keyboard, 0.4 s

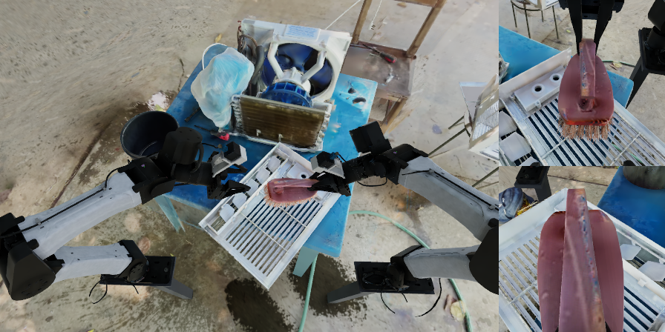R 162 676 336, -83 55 -6, -5 3 100, 21. L -21 618 322, 87 48 10, 14 -5 -99, 52. Camera 872, -1 86 50, 100 1 0

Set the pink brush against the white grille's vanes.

R> x21 L> x1
